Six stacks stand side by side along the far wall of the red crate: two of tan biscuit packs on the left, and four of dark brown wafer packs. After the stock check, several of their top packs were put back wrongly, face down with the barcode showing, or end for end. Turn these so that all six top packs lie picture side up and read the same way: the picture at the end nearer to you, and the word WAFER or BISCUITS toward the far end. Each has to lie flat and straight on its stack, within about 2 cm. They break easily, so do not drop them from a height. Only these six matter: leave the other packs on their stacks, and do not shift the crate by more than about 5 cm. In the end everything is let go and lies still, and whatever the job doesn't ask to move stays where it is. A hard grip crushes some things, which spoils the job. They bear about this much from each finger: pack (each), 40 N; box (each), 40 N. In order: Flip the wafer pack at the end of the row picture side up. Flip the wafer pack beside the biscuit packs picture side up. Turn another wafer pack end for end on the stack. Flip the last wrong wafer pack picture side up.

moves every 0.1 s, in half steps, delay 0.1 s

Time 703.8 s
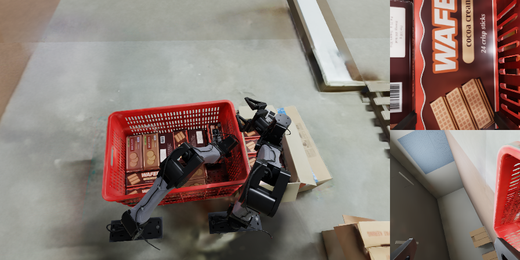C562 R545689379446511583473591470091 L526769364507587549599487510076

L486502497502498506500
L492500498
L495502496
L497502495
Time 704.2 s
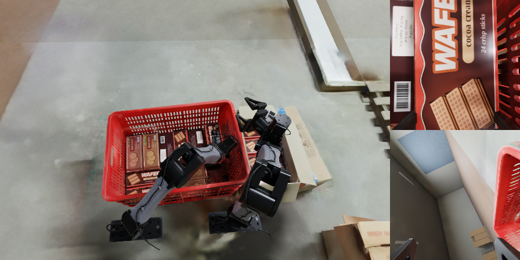C562 R545689379446511583473591470091 L524770363503587550599491511076

L497502495
hold
hold
L504496502
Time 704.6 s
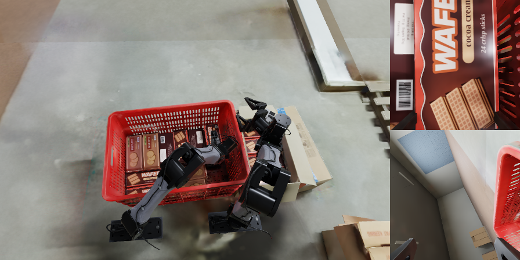C562 R545689379446511583473591470091 L523770363502587549599492511076

L504496502
L504496502
L504496502
L501502502497500499500
L500510500494502502500
L500528500493502504500
L501544502492502505500
L504554502492502505500
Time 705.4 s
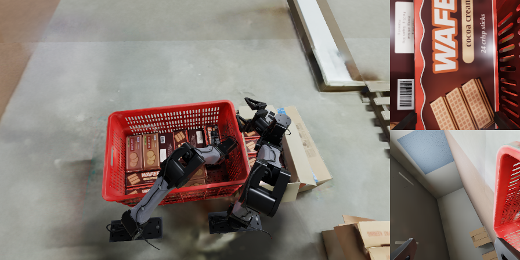C562 R545690379446512583473591469091 L523771362501588548599493511076

L501556502492502505500
L500546500493500504500
L504538502
L506526506
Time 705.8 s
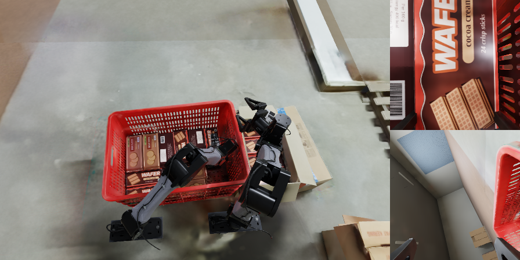C562 R545690379446512583473591469091 L522779362498589546599496511076

L506516506
L506510506497500499514
L506510506
L505510504
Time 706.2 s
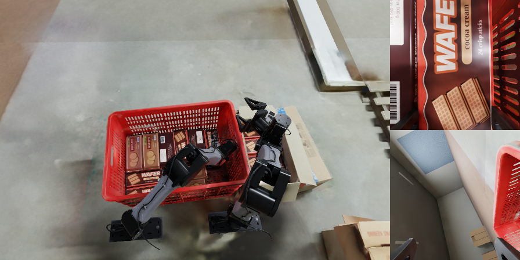C562 R545689379446512583473591469091 L523780362498589546599496511084

L500514500496500501491
L496518498496500501495
L496518498496500501494
L498512497
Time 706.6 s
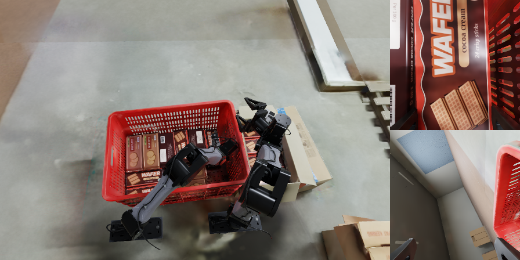C562 R545689379446512583473591469091 L523780363498589546599496511082

L499506496
hold
hold
hold
L506490498
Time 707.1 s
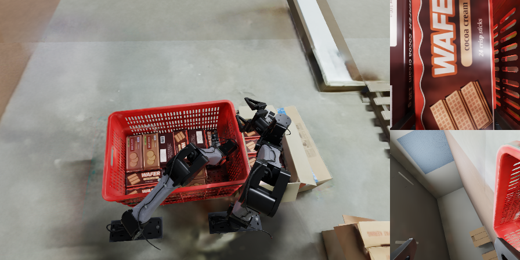C562 R545689379446512583473591469091 L523782363498589545599496511081

L512480500501502497500
L511458502504502495500
L509436503507502493500
L509430503507502493500
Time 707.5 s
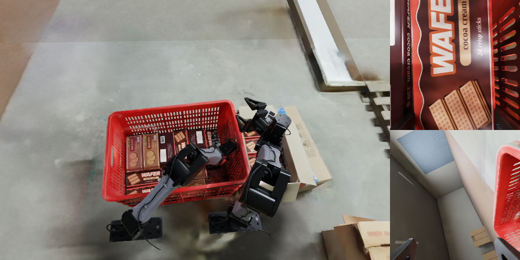C562 R545689379446512583473591469091 L523781362499589545599496511081

L509424503506500491500
L513434506506500491500
L508452502504500495500
L503464498
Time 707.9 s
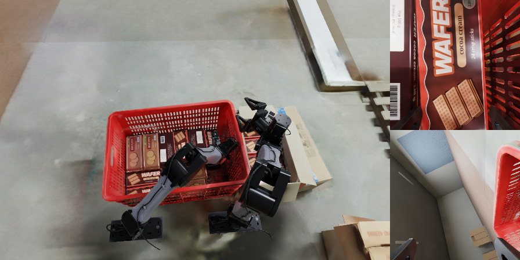C562 R545689379446512583473591469091 L524776363500589546599494511081

L503466498
L503466498
L504466499
L504468499
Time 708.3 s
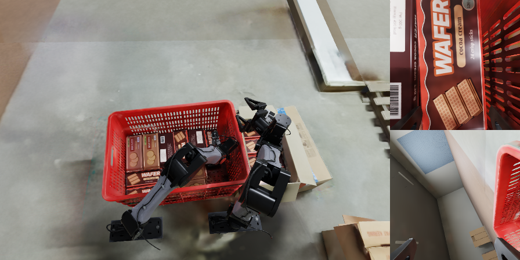C562 R545689379446512583473591469091 L524775363500589546599494511081

L506476501
L503490498
L499502496
L498506497
